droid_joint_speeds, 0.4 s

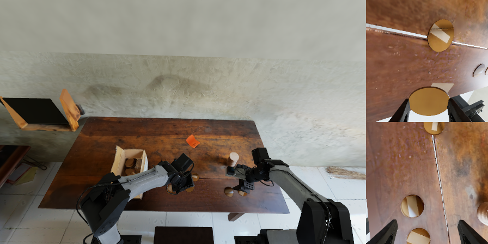R joints -1 84 50 -48 -27 -80, 261 -234 87, 13 46 -88, 98 -16 6, 77. L joints -46 102 64 -31 16 -62, 238 -2 66, 5 -44 -90, 21 -87 44, 48. Camera -49 47 867, 67 -2 -74, 0 -100 3

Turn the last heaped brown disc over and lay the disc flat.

[0.23, 0.03, 0.20, 0.09, -0.53, 0.33, 0.18, 0.27, -0.21, -0.13, 0.38, 0.59, 0.05, 0.56]
